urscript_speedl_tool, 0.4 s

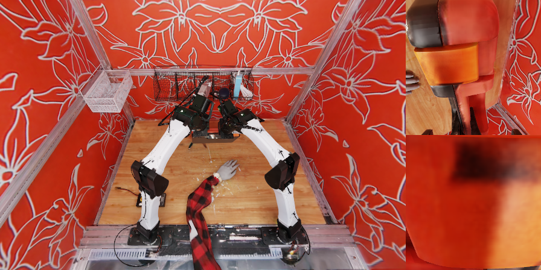R 92 663 569, -24 87 43, 5 46 -89, 15. L 11 602 544, 28 82 51, 0 -53 85, 57. Camera 882, 0 77 64, 100 0 0

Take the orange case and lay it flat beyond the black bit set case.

speedl(in_tool([-0.001, 0.000, 0.001, 0.00, 0.00, 0.00]), a=5) # right
rq_move(255) # right
speedl(in_tool([0.000, -0.001, 0.000, 0.00, 0.00, 0.00]), a=5) # left
rq_move(101) # left
